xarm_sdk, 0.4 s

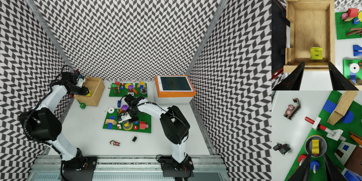R 253 6 68, -15 37 -92, 92 40 1, 32. L 460 366 171, 50 -7 -86, -12 -99 1, 58. Camera -47 -54 795, 64 1 -77, 0 -100 -1
right.set_servo_cartesian([252.9, 6.4, 67.8, 179.4, -23.3, 113.7])
right.set_gripper_position(295)
left.set_servo_cartesian([459.6, 366.3, 170.8, 179.7, -30.1, -6.8])
left.set_gripper_position(537)

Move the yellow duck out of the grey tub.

right.set_servo_cartesian([250.0, 5.3, 49.2, 180.4, -21.7, 111.8])
right.set_gripper_position(293)
left.set_servo_cartesian([459.5, 366.3, 170.5, 179.7, -30.1, -6.8])
left.set_gripper_position(544)
